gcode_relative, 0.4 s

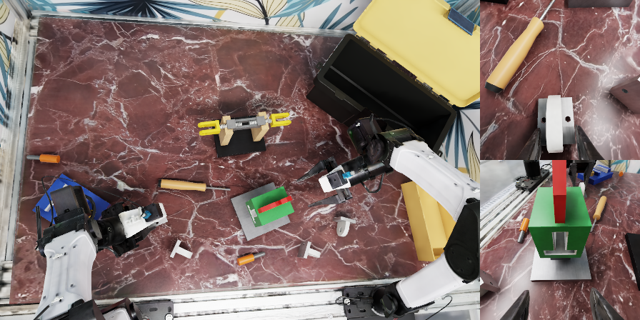R 264 -106 94, -31 82 -48, 94 34 -1, 59. L 211 264 25, 22 -64 -73, -94 -34 1, 34. Camera 153 197 857, 23 -18 -96, -4 -98 17

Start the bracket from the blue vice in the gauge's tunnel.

T1 G91 G1 X0.0 Y0.0 Z0.0 A0.0 B0.0 C0.0 S59.8
T2 G91 G1 X-0.7 Y0.2 Z0.0 A-0.1 B0.1 C0.1 S34.5
